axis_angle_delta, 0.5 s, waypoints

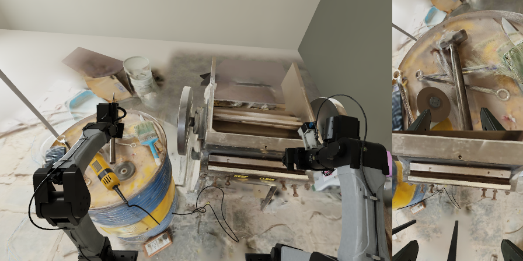R 274 -351 298, 46 2 -89, 2 -100 -1, 92. L 493 388 175, 62 36 -70, 14 -92 -36, 56. Camera -60 4 838, 64 -1 -77, 2 -100 3

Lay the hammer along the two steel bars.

left position: 4.1 1.9 -8.6; rotation: 0.74 -0.40 0.54 11.8; gripper: 5.6
